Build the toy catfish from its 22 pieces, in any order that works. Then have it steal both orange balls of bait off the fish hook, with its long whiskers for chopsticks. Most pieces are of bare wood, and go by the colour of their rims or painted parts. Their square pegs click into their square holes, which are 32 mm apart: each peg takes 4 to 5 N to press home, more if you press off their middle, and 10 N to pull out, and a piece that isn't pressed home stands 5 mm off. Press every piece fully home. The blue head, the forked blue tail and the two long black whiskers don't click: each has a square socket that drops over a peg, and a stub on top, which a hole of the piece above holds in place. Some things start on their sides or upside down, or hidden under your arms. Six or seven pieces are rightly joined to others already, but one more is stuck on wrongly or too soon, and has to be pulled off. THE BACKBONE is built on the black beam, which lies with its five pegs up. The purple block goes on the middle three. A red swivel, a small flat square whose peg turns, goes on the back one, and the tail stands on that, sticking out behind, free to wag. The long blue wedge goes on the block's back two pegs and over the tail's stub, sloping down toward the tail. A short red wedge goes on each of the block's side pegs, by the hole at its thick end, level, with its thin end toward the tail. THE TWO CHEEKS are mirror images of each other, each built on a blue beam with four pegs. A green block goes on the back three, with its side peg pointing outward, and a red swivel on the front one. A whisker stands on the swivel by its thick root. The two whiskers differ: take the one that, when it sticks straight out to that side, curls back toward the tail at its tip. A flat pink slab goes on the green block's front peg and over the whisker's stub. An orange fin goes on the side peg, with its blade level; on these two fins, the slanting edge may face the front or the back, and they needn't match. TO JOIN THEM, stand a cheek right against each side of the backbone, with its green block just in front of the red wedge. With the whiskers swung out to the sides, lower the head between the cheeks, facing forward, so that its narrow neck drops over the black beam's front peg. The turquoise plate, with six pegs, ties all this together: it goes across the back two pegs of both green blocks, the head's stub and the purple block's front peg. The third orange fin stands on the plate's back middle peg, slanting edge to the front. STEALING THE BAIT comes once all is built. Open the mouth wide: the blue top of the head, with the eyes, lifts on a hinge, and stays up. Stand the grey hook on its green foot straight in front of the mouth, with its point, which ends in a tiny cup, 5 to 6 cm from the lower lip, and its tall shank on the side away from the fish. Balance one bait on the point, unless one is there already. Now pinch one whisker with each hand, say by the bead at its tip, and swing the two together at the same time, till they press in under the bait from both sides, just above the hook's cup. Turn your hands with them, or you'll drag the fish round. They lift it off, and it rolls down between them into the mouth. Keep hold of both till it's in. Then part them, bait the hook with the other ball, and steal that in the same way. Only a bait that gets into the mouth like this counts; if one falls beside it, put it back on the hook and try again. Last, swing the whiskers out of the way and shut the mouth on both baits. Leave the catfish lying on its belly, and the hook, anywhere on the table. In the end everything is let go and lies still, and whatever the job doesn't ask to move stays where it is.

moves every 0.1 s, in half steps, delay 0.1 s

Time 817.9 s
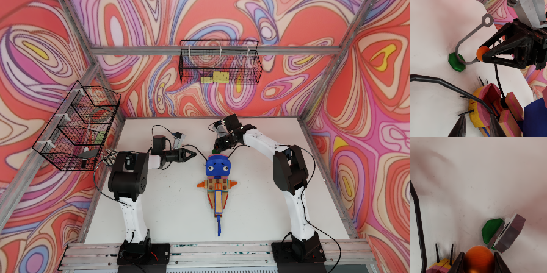C551 R513707400452584526579527555029 L487703385591529529541424450025

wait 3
R500496500
R500496502
R500496502
R500496502
hold
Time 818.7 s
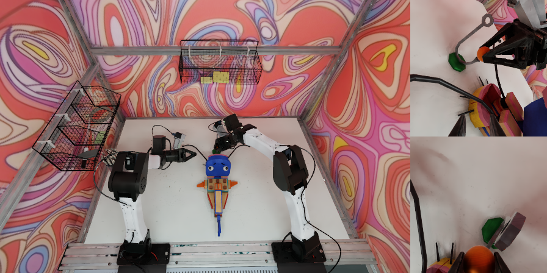C551 R513706400453584526579527555029 L487703385591529529541424450025

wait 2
R500498504
R500502504
R500504502
R502508502
R502510500
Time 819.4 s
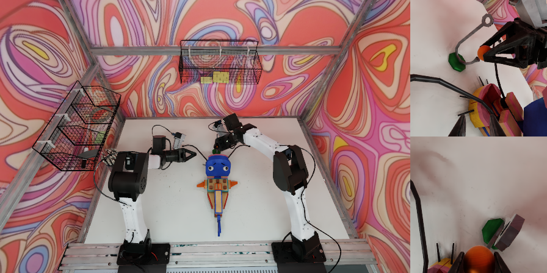C551 R513706400452584527579527555029 L487703385591529529541424450025

R502510500
R502510500
R502510500
R502510500
R502510500
R502510500
R502510500
R502506502
R500504502
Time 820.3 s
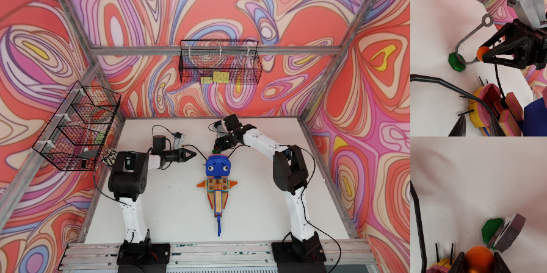C551 R513707400452584526579527555029 L487703385591529529541424450025

R500504502
R500504502
hold
R500504502
R500504502
R502504502
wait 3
R500502502498500500515
R500504500498500500515
R500502500500500500510
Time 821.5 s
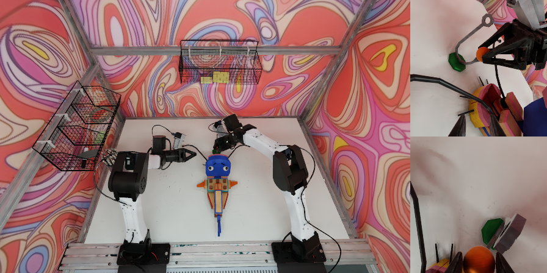C551 R513707400453584526579527555043 L487703385591529529541424450025

hold
hold
hold
L486488504525496511505
